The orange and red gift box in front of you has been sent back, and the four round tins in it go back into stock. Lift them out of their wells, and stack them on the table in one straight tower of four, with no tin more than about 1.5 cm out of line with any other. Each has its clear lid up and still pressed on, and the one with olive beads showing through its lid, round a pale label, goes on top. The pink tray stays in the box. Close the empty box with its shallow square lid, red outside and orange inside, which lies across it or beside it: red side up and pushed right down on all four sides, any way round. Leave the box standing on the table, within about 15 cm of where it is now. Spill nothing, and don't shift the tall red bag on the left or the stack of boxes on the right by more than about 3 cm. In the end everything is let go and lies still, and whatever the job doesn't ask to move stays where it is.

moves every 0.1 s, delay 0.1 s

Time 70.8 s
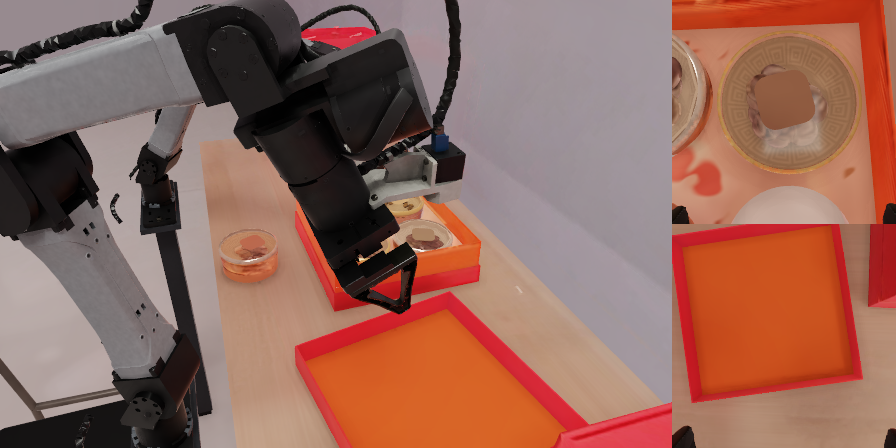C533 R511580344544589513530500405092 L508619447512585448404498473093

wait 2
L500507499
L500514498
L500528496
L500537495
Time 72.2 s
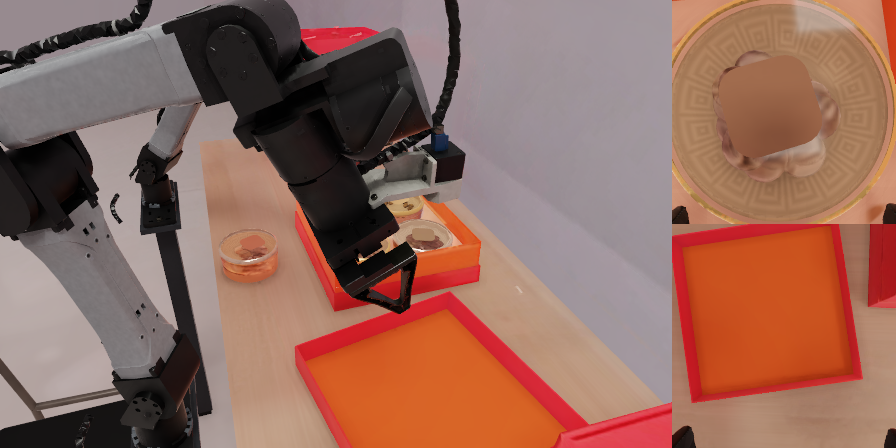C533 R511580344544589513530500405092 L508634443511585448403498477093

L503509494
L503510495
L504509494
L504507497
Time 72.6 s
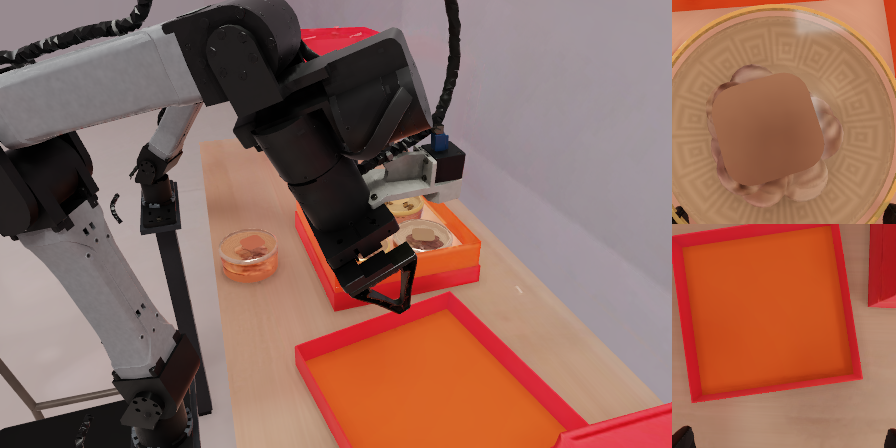C533 R511580344544589513530500405092 L508636440511584447403498477093

L503506498
L503504500
L503502501
L503503501
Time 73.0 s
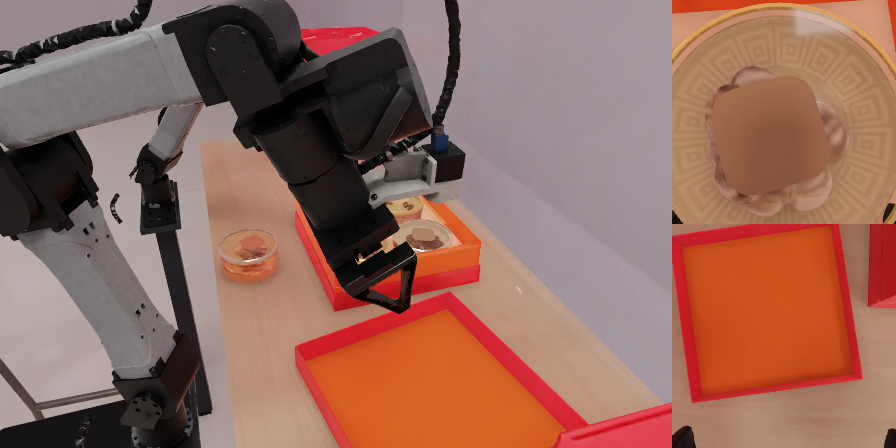C533 R511580344544589513530500405092 L508637439511584447403498477093

L503503501
L503503501
L503503501
L503503501
L502503501
L502502502
L501502503
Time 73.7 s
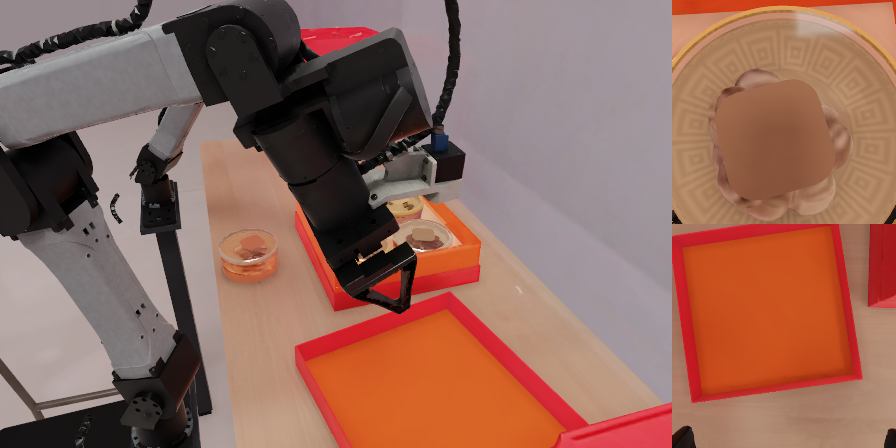C533 R511580344544589513530500405092 L509637439512584447403498475093

L501502503
L501502503
L501502503
L501502503
L501501503
L500501502
L500501502
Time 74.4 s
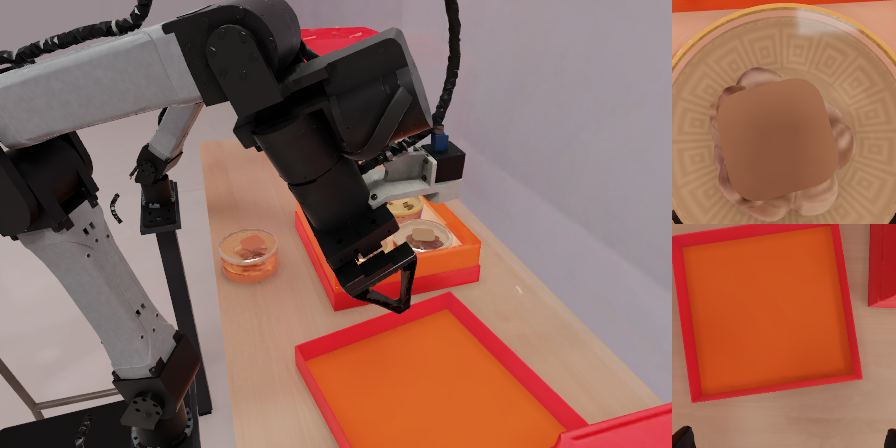C533 R511580344544589513530500405092 L509637439512585448403498475093

hold
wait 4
L499500501500500501467
L499501501500500501467
L499500501500500501473
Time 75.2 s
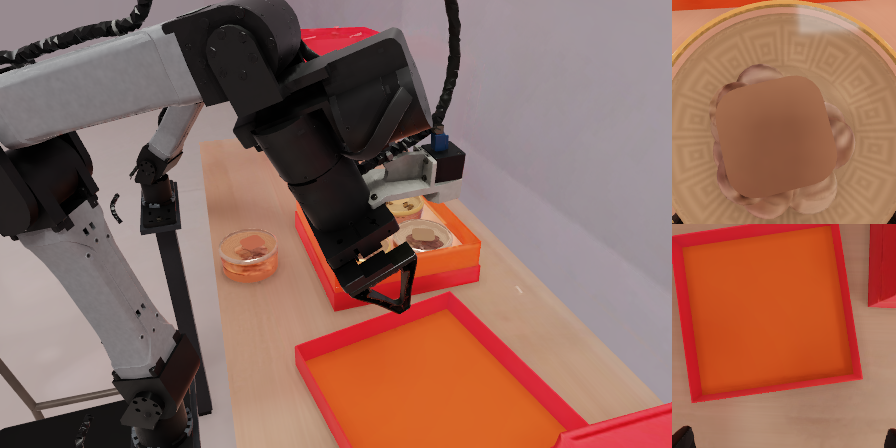C533 R511580344544589513530500405092 L509637439512585448403498475088

L499500501500500501473
L499500501500500501473
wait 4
L499499501
L499497501
L499490501
L499483501
L499469500
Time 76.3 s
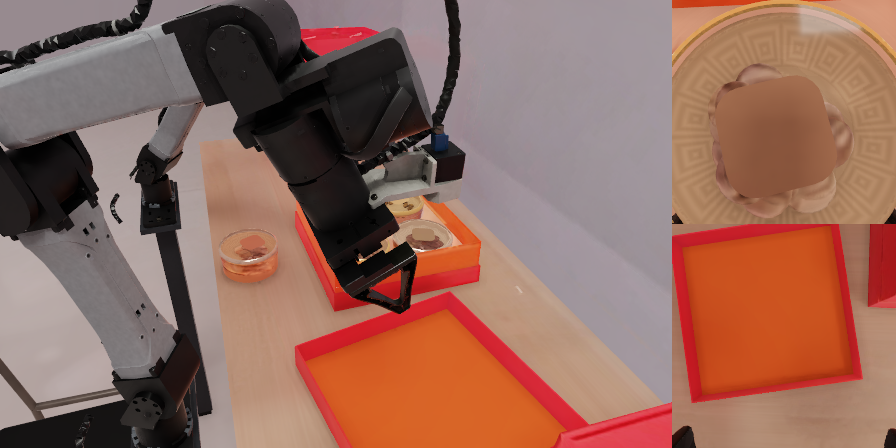C533 R511580344544589513530500405092 L509637440511585449403497475087

L500457499
L499444499
L497435499499499498490
L487439500499495497490
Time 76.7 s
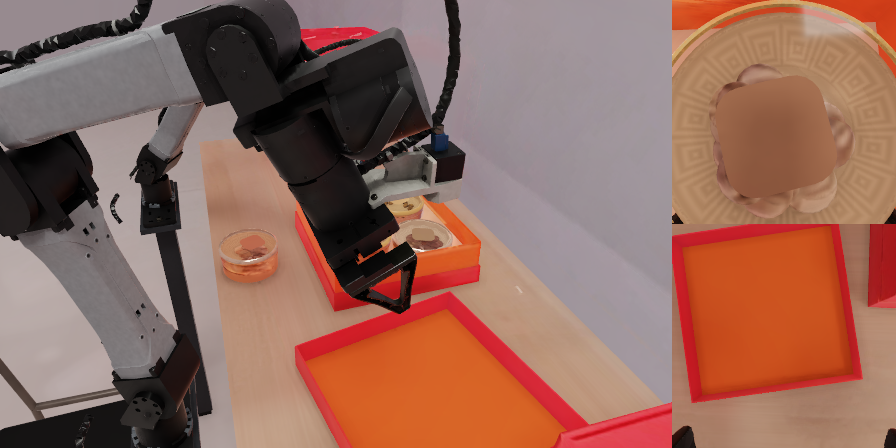C533 R511580344544589513530500405092 L509625440510586450404495474087

L477445501499490497490
L464457501499484497490
L458469498498479496490
L473478496498483495490
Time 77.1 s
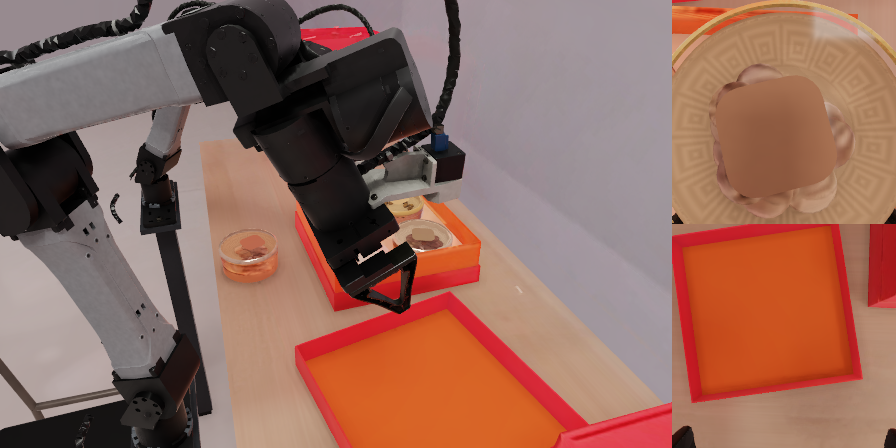C533 R511580344544589513530500405092 L495617441513587453408493461087

L480480495498481493490
L484481496497477491490
L485483498497481492490
L482479497497480491490
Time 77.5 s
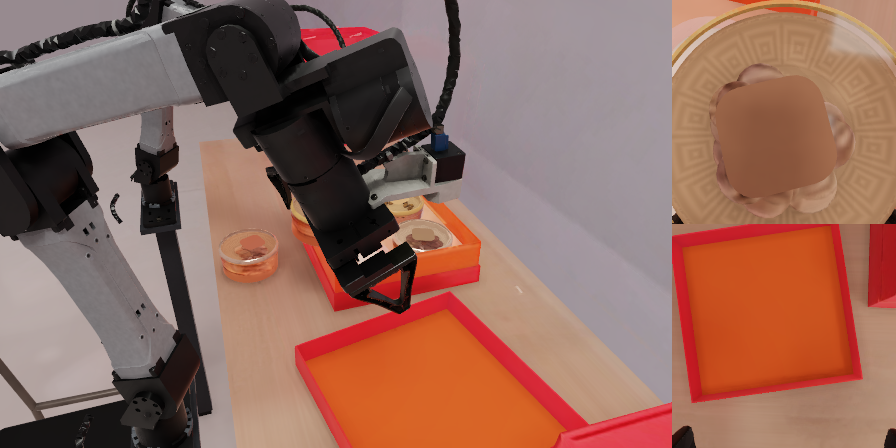C533 R511580344544589513530500405092 L485618441518589458416492447087

L484477496497477489490
L486482497497481491490
L482482497497479491490
L483484499496476490490
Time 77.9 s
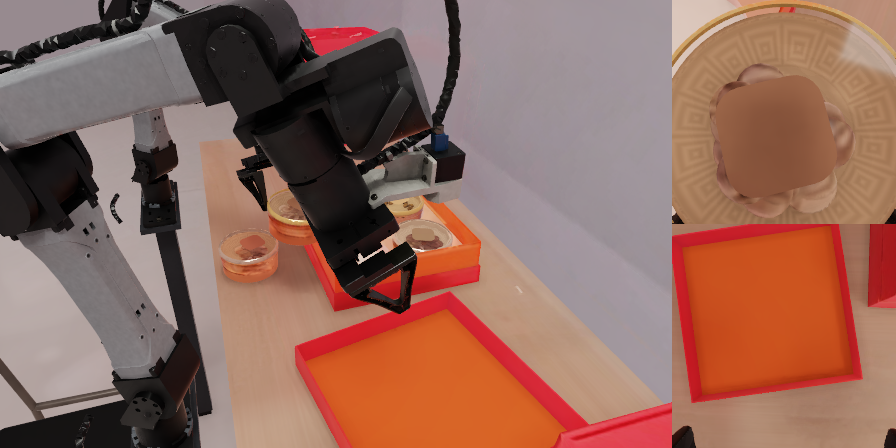C533 R511580344544589513530500405092 L476617440528589464427495431087

L486487500497480491490
L483486499496479491490
L483487500496475491490
L486489500497479491490
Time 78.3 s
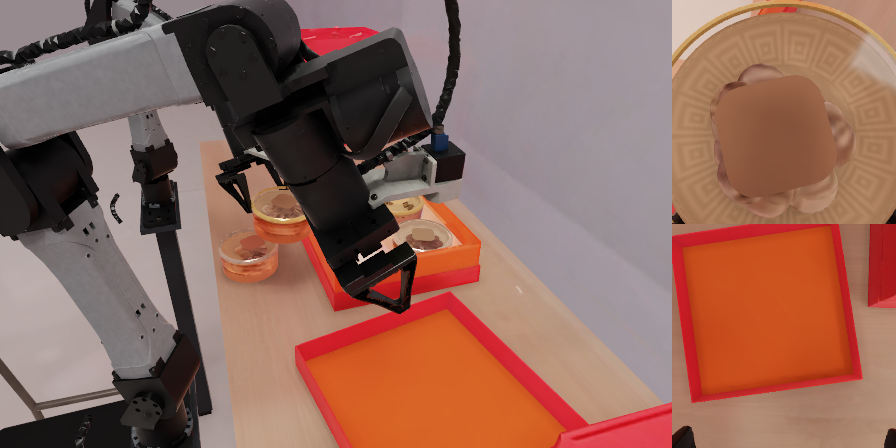C533 R511580344544589513530500405092 L467618440535589470439498421087

L482488500496477492490
L480489503497474492490
L484491504497478492490
L483493505497478493490
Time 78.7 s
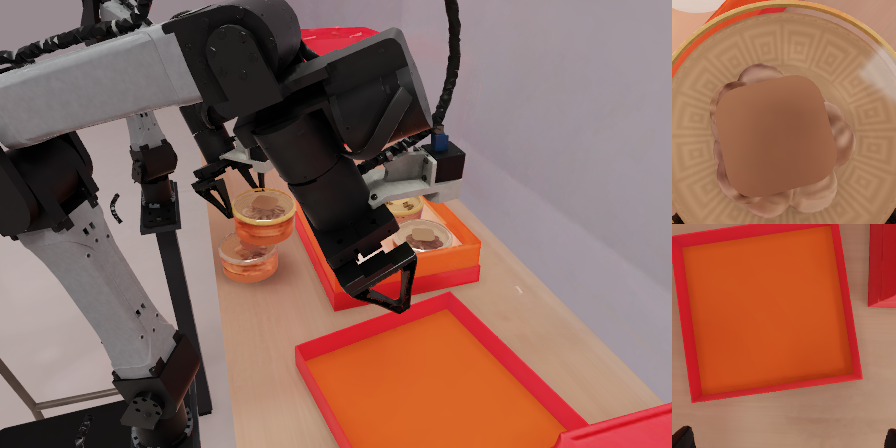C533 R511580344544589513530500405092 L456618439541589478454499411087

L486495507497477493490
L485496506498479493490
L489499506497482493490
L496500507497484493490
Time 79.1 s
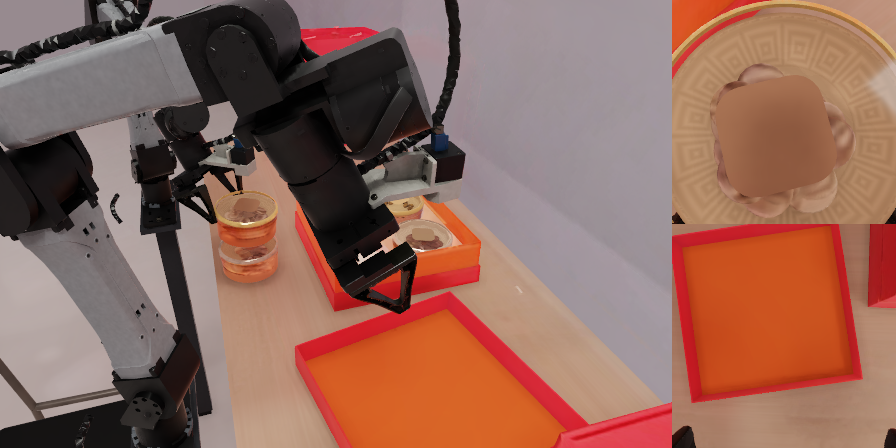C533 R511580344544589513530500405092 L449621439544589484466500406087

L500501507497487493490
L501499504497490492490
L503497502497492492490
L505497501496494492490
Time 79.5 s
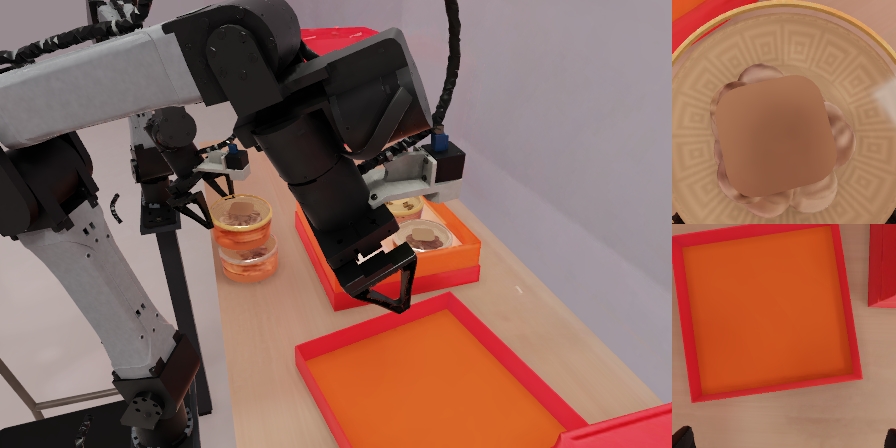C533 R511580344544589513530500405092 L447624441545589489475501403087

L508497500496495492490
L508498499496497493490
L509496497496498493490
L509493497496498492490
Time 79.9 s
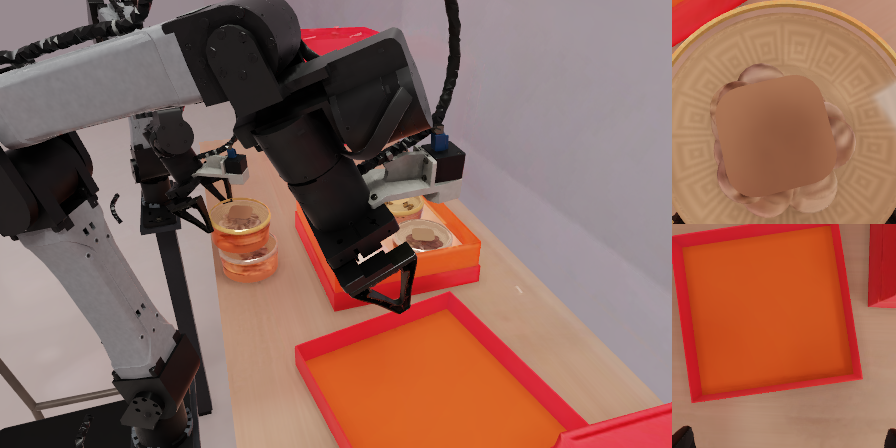C533 R511580344544589513530500405092 L446627441545589490477501403087

L509492497497498493490
L508491498497498493490
L508491498497498493490
L508491498497498493490
L508491498497498493490
L508491498497498493490
L508491498497498493490
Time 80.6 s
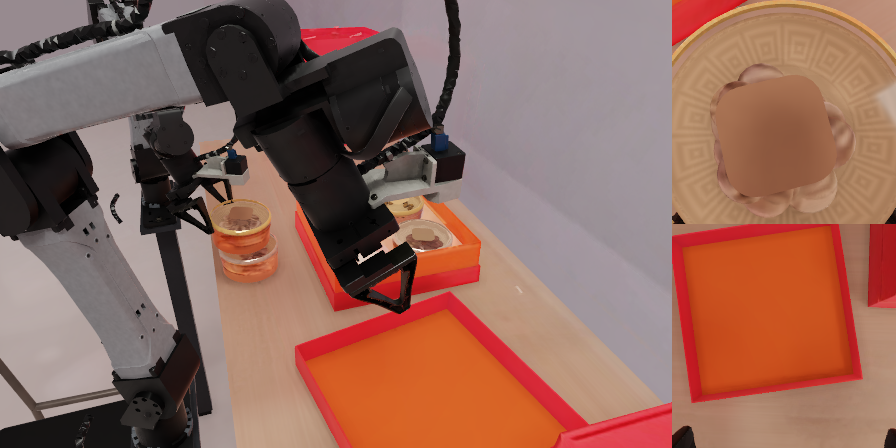C533 R511580344544589513530500405092 L447626441547588490478500403087

L507492498498499494490
L505493499498499495490
L503495499499500497490
L501497500
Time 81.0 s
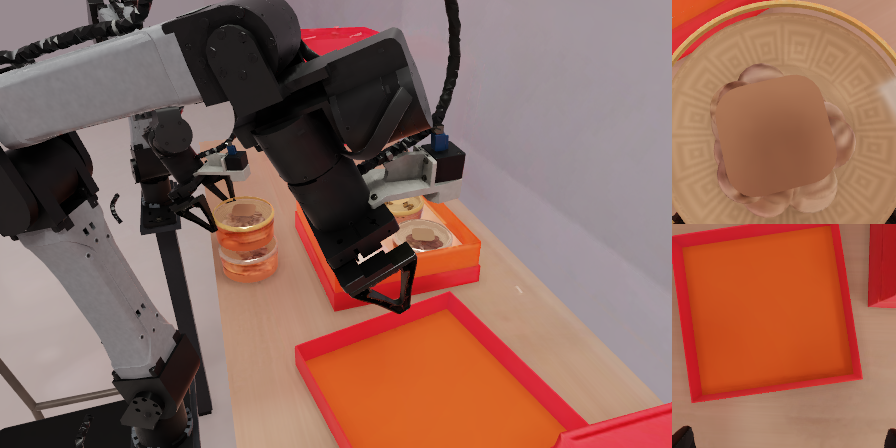C533 R511580344544589513530500405092 L448625441550586489479500402087

L501498500
L500498500
L500498500
L500498500
L500498500
L500498500
L500498500
hold
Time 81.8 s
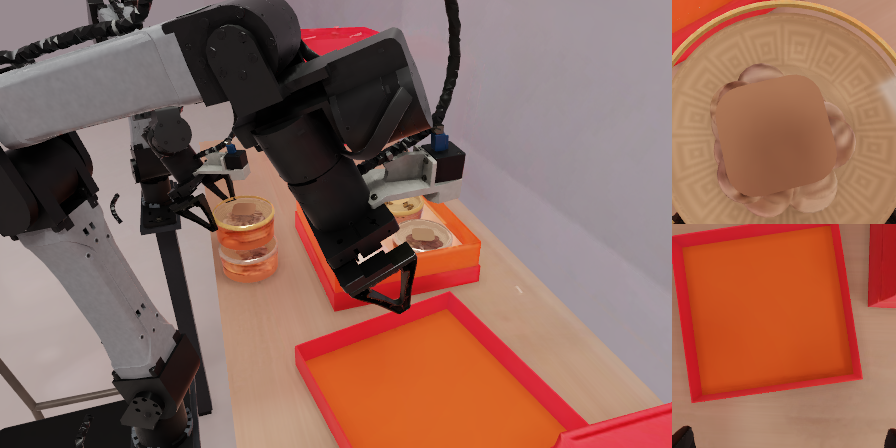C533 R511580344544589513530500405092 L448625441551585488479500402087

hold
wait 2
L501504500
L501507500
L501510500
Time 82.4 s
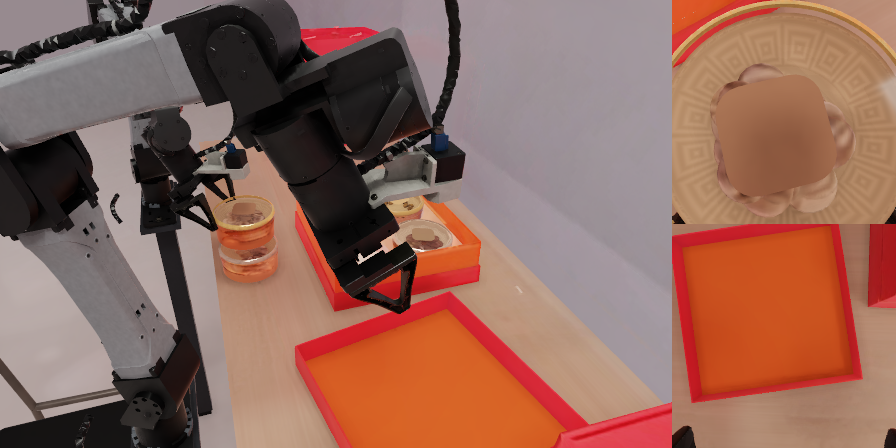C533 R511580344544589513530500405092 L448626441551585488479500402087

L502510499
L503510498
L503510498
L502511499
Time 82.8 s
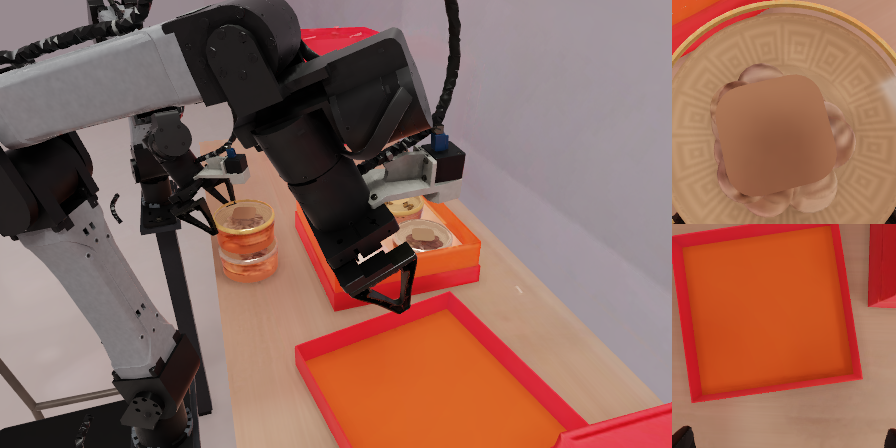C533 R511580344544589513530500405092 L448628441552585488479499402087

L502511499
L502508499
L502506499
L502504500
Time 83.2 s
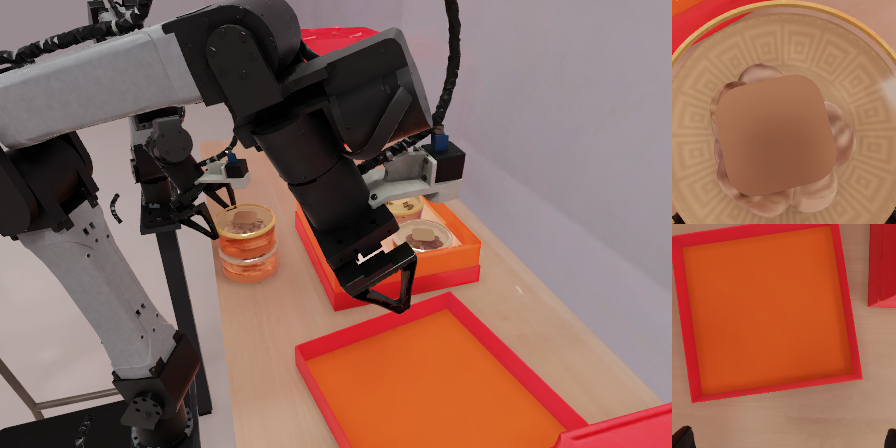C533 R511580344544589513530500405092 L449629441552585487479498402087

L501505500
L501505501
L501505501
L501505501
L501504501
L501505501
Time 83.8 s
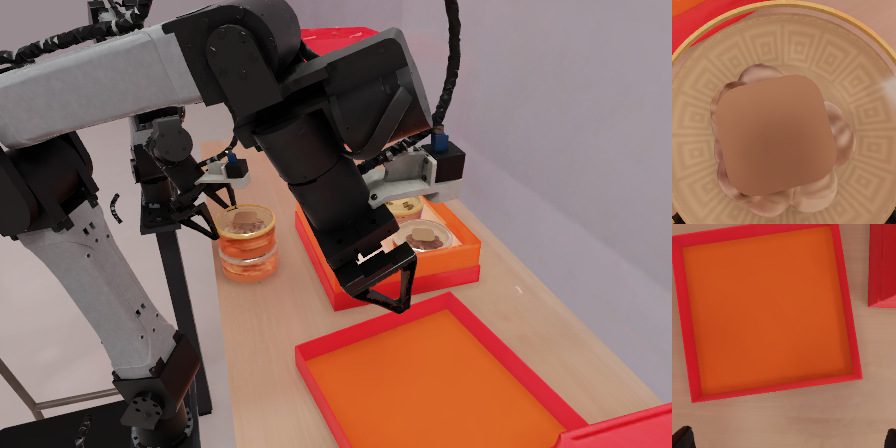C533 R511580344544589513530500405092 L449630440552584487479498402087

L501504501
L501503501
L501503501
L501503501
L500502501
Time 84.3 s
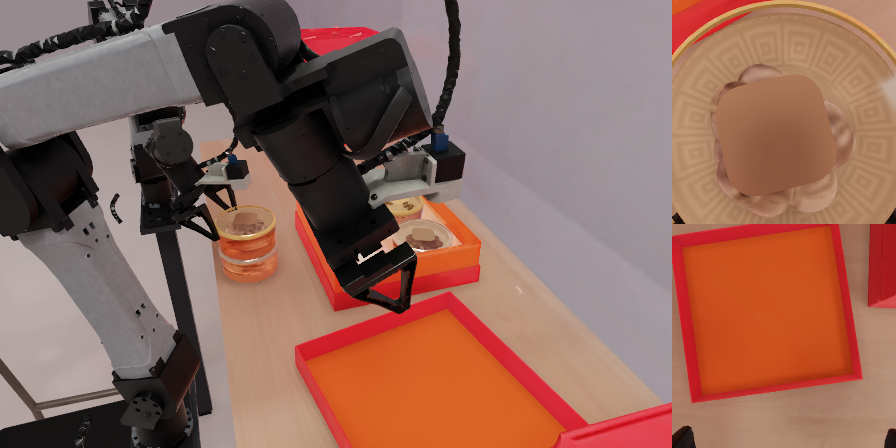C533 R511580344544589513530500405092 L449630440552584487479499402087

L499502501
L498502502
L499502502
L499502502
L499502502
L498502502
L498502502
L498502502
L499502502
L499502502
L498502502
L498502501501500501514
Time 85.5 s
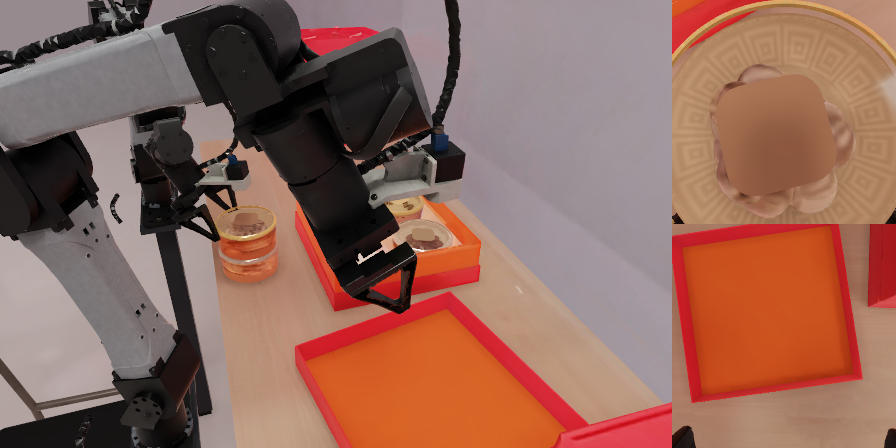C533 R511580344544589513530500405092 L449630440552584487478499402087

L498502502501500501507
L498502502501500501506
L498502502
L495500502
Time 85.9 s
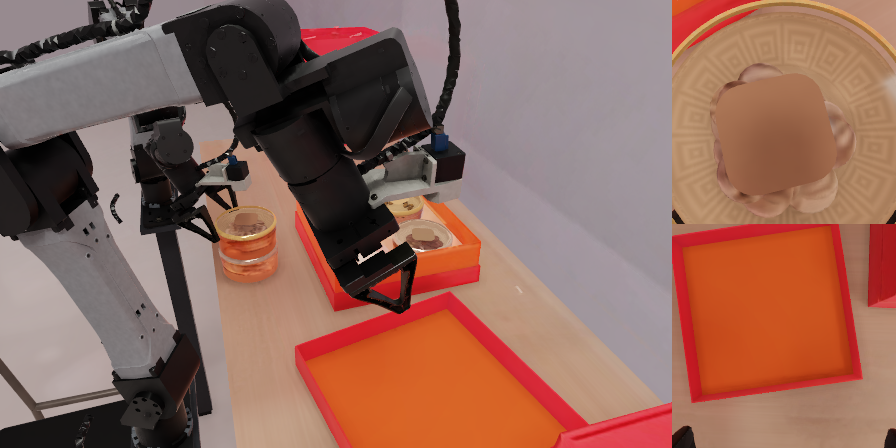C533 R511580344544589513530500405092 L449630440552584487478499402092

L493499503
L486492505
L478485507
L478472508
L483461509
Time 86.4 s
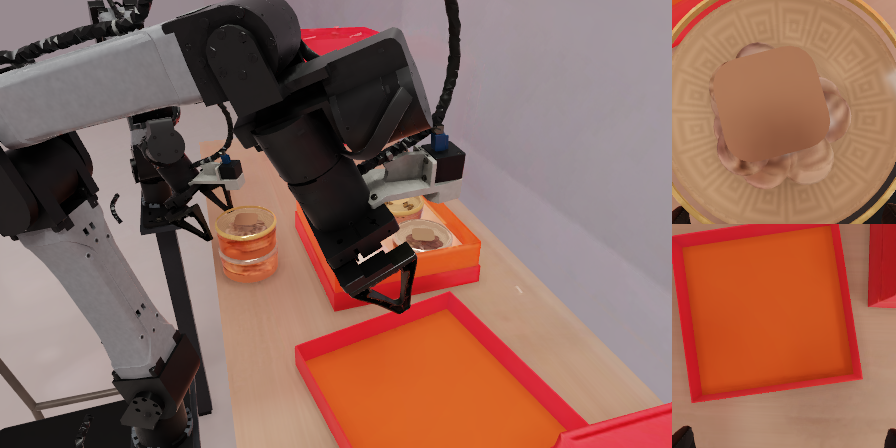C533 R511580344544589513530500405092 L444626441551585487476500403092

L505457508499497501500
L522461508500497501500
L535475508501498502500
L537487504502501503500
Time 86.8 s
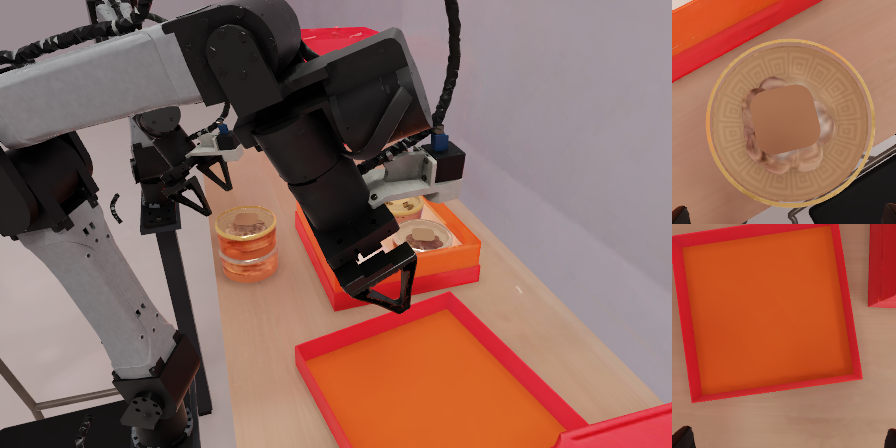C533 R511580344544589513530500405092 L451615443554583489482499402092

L537495499502504504500
L539495493499506502500
L542493489497506501500
L543492488496506500500
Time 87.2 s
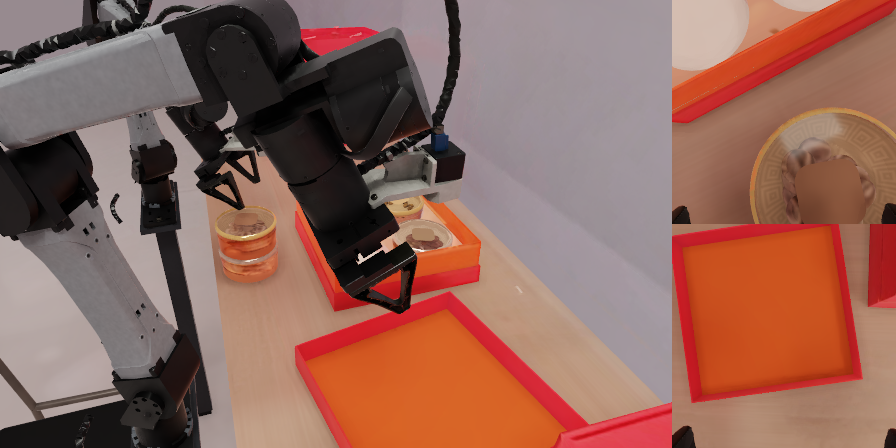C533 R511580344544589513530500405092 L464616446551586494483503402092

L531492487495506500500
L531492488495505499500
L534492488495505499500
L544492489495504499500
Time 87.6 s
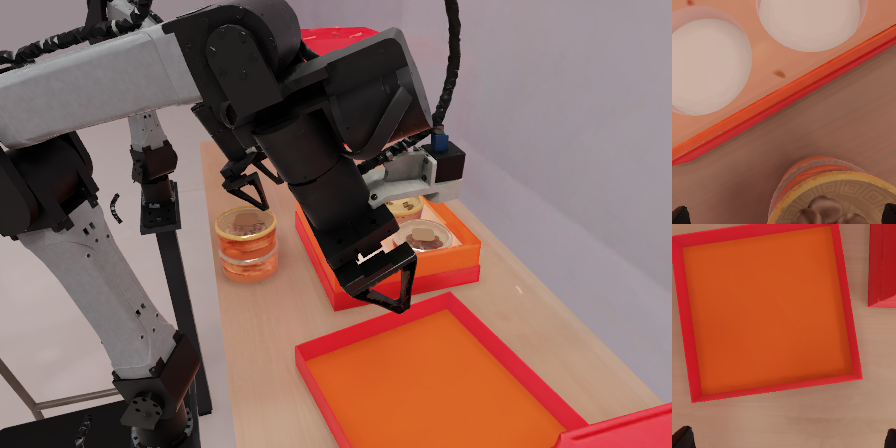C533 R511580344544589513530500405092 L476616445550586492481503402092

L534492490496504499500
L533492489496504499500
L535491489496504499500
L545492490495503499500
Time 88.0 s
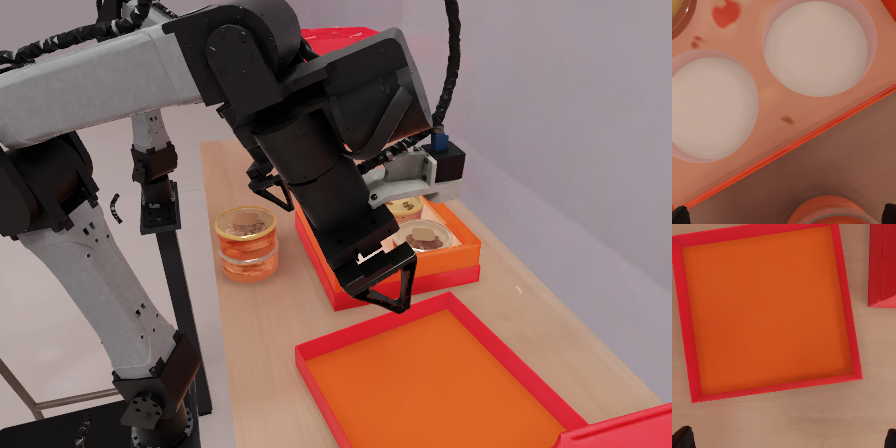C533 R511580344544589513530500405092 L488615444550586492480503402092

L534494492496503499500
L533494492496503499500
L535493491496504499500
L544492491496503499500
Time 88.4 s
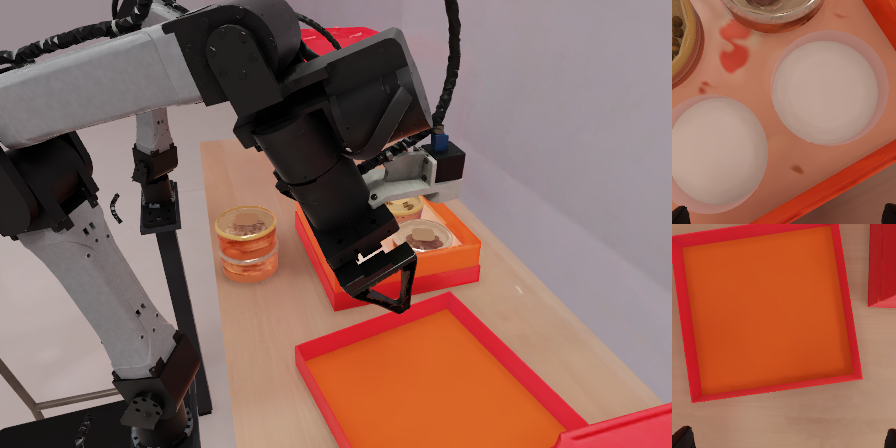C533 R511580344544589513530500405092 L500615444551585491479502402092

L532495494496502500500
L530497493497503501500
L532497493497503501500
L539497493496503501500
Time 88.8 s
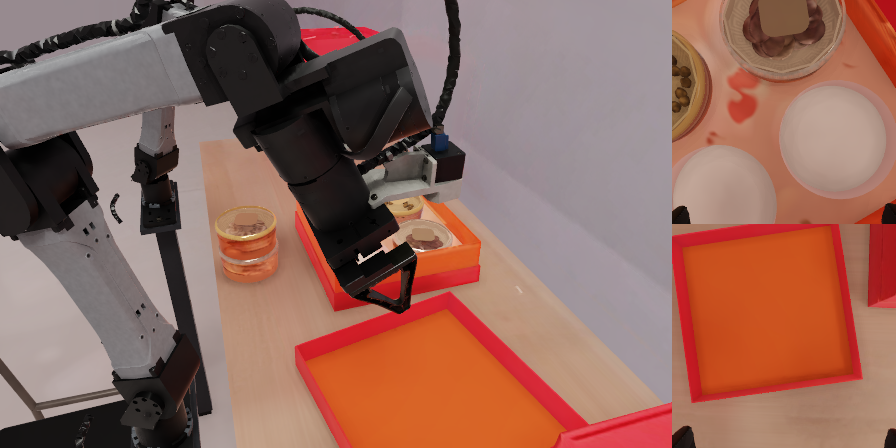C533 R511580344544589513530500405092 L510615443552585491479502402092

L528499495497502501500
L520503495497503502500
L516504493497503502500
L518504492497503502500
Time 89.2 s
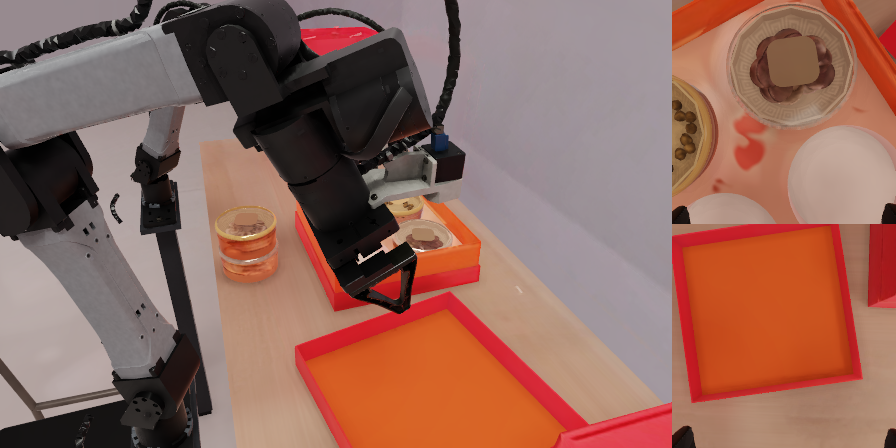C533 R511580344544589513530500405092 L520616443552585490479502402092

L517505494497502502500
L513504495497502502500
L509502495497502501500
L507502495497502501500
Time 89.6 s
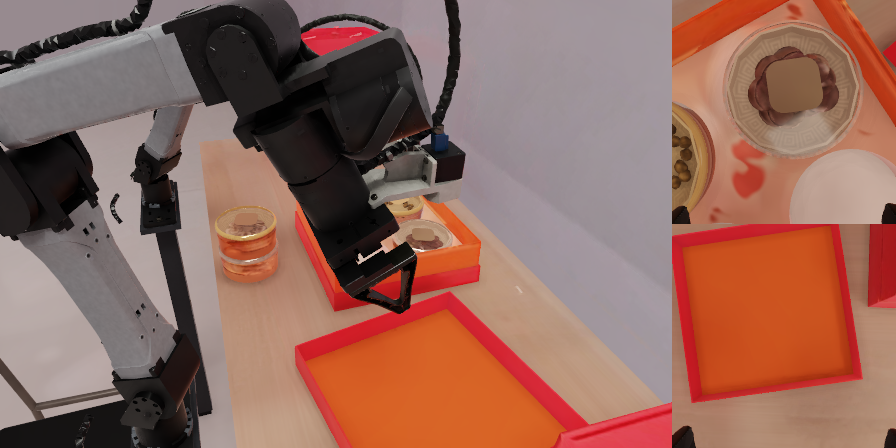C533 R511580344544589513530500405092 L524618443551585491479502402092

L507503494497502501500
L508504494497501501500
L508505494497501501500
L506503494496501500500
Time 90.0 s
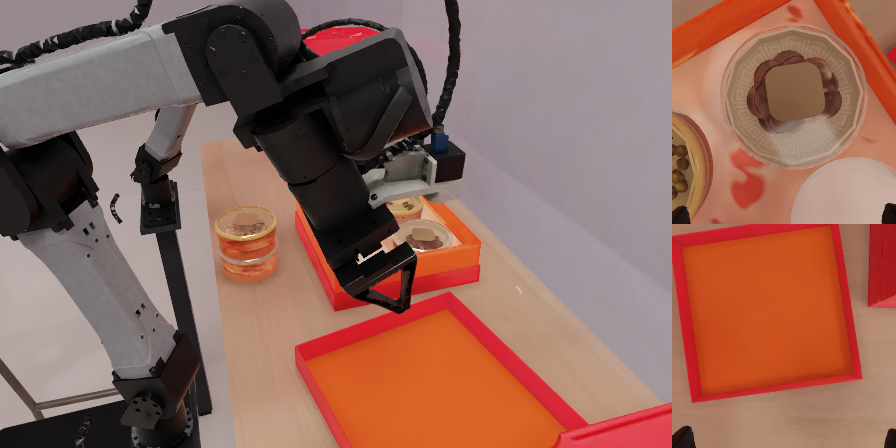C533 R511580344544589513530500405092 L526620443551586491478502402092

L505500495496501500500
L504497495496501500500
L504497495496501500500
L504497495496501500500
L504497495496501500500
L504497495496501500500
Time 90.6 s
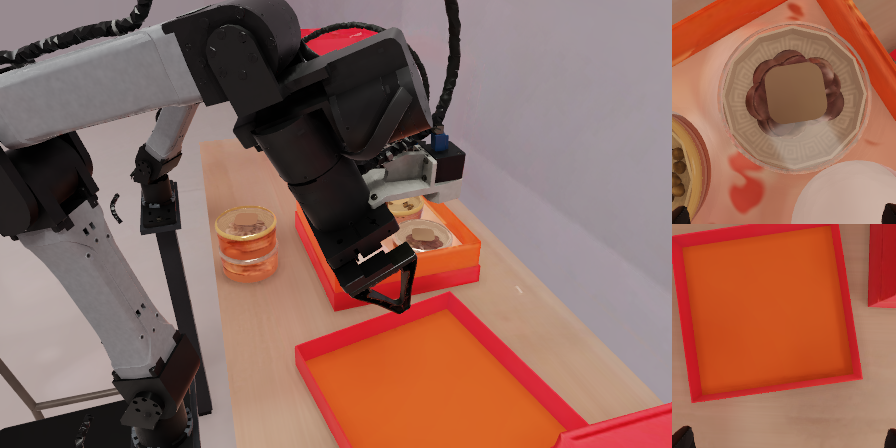C533 R511580344544589513530500405092 L526621442550586490478502402092

L503498496497501500500
L501499497
L500500498
hold
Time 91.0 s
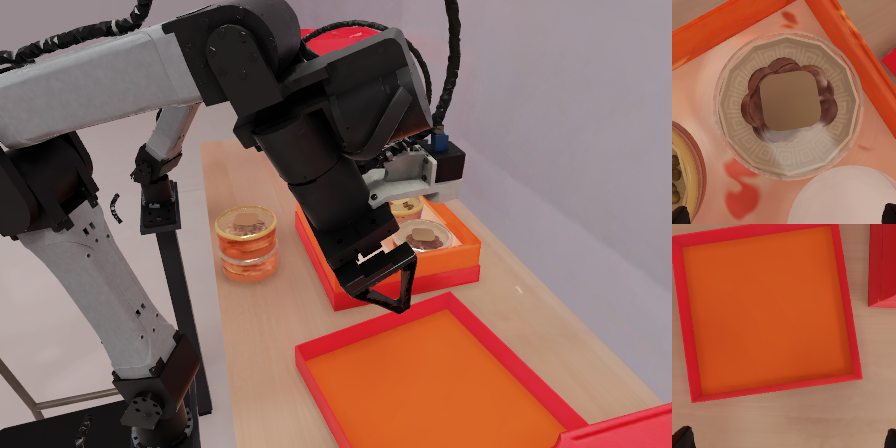C533 R511580344544589513530500405092 L527620442550586488478499403092

hold
L500507499
L501513499
L501526498
L500536499500501500500
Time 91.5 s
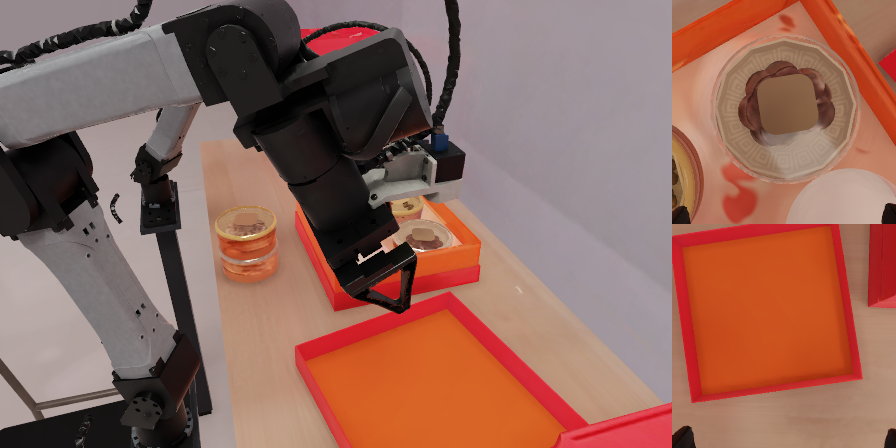C533 R511580344544589513530500405092 L527623441551585487477499403092

L499535499
L502529498
L506521497
L506518497
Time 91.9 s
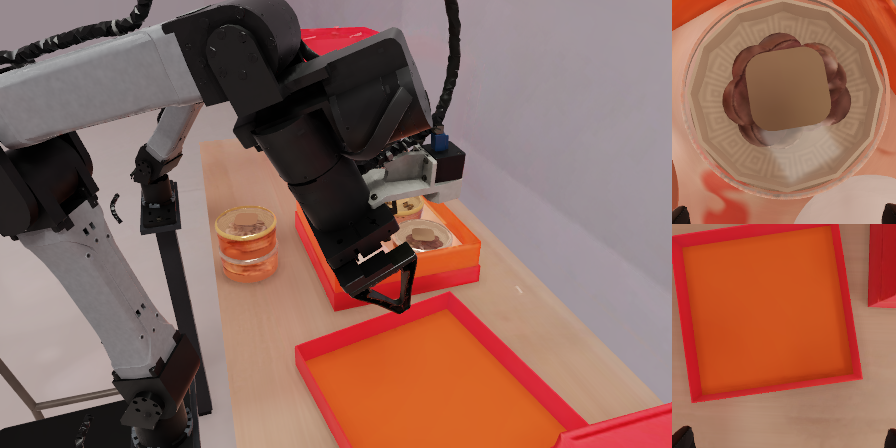C533 R511580344544589513530500405092 L528631441550586487477499403092

L503516499
L503514499
L505511499
L506510499
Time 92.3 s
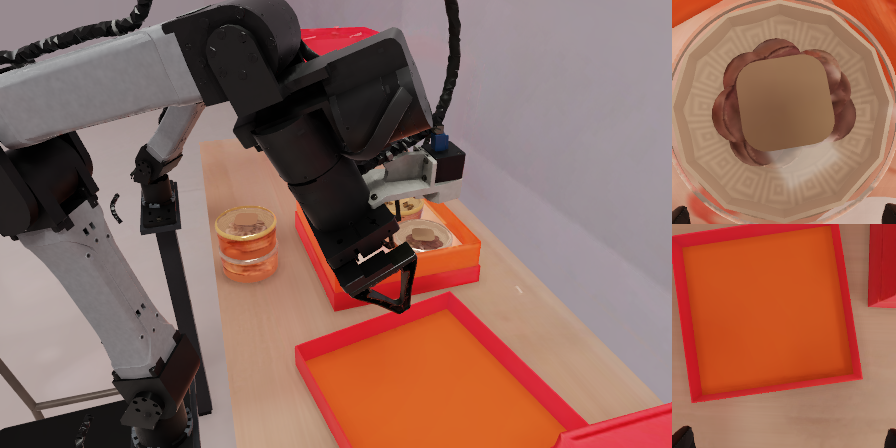C533 R511580344544589513530500405092 L529635440551585487477499403092

L508507498
L509503498
L509500498
L506500499
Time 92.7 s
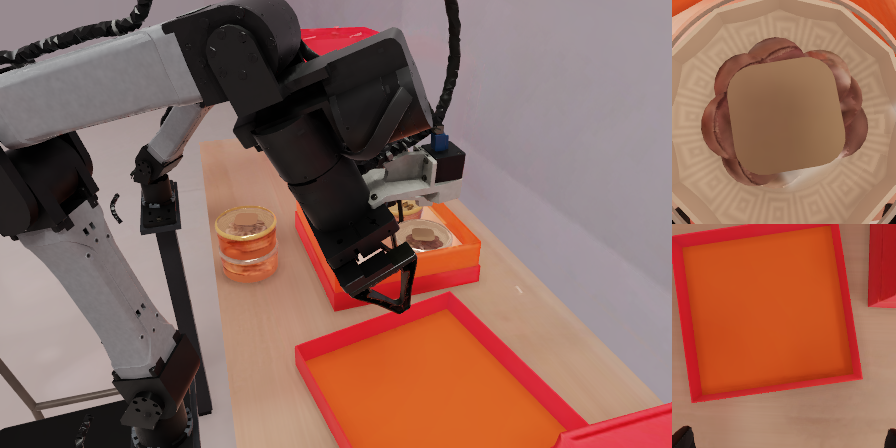C533 R511580344544589513530500405092 L531637440550585487477499403092

L504500499
hold
hold
hold
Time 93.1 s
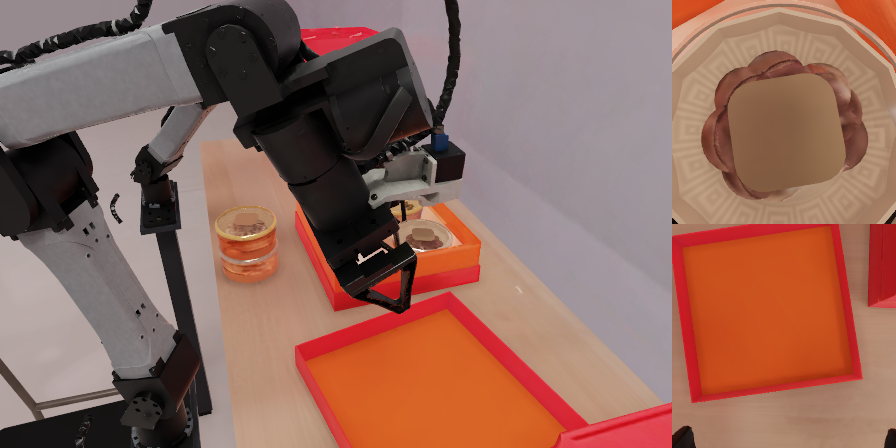C533 R511580344544589513530500405092 L532637440551585487477499403092

hold
L500500500500501500468
L500500500500501500468
L499501499500501500474
